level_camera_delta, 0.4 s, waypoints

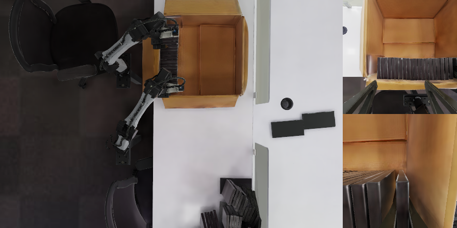R -76 1822 117, 34 94 -2, -1 -2 -100, 15. L -85 1675 371, 48 88 -1, -1 0 -100, 93. Camera 1991, -4 100 -1, 100 4 0

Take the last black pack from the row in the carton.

R500500500500500500515 L500500500
